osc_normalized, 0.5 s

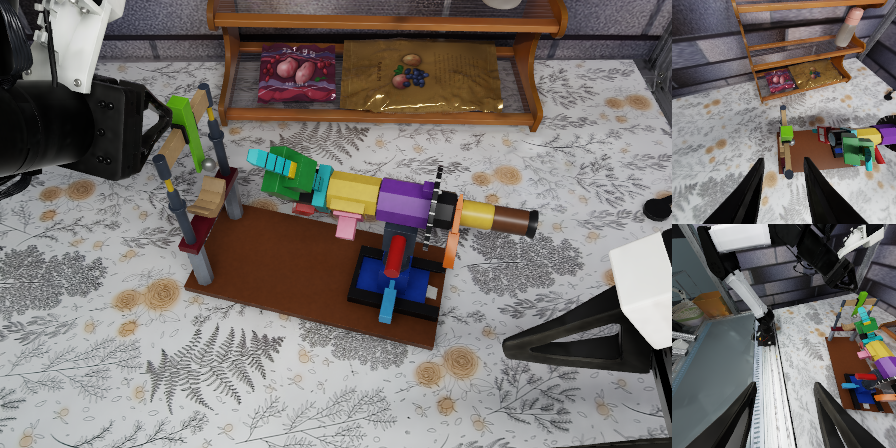R 58 -104 314, 13 91 -39, 98 -18 -11, 60. L 317 163 276, 75 -29 -59, -34 -94 4, 43. Camera -30 4 590, 59 -2 -81, -2 -100 1

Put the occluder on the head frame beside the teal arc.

[-0.305, -0.246, 0.114, -0.004, 0.397, 0.001, -0.28, -0.106, 0.040, -0.063, -0.023, 0.370, -0.093, 0.08]
